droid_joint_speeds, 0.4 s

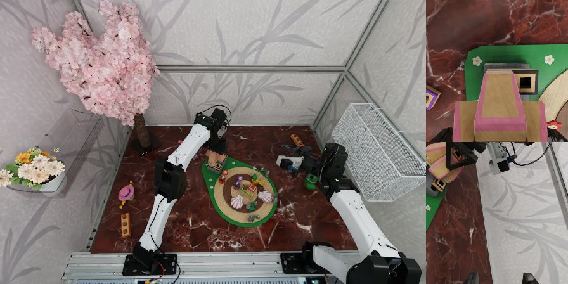R joints -4 62 47 -7 -41 -80, 341 -213 268, 74 62 -27, 46 -16 87, 36. L joints -30 136 138 -75 0 -1, 457 47 131, 25 -15 -96, -47 -88 2, 72. Camera -128 68 882, 64 -1 -77, -1 -100 0

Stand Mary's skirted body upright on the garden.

[0.00, 0.00, 0.00, 0.00, 0.00, 0.00, 0.61, 0.00, -0.01, -0.04, 0.03, 0.00, 0.00, 0.65]
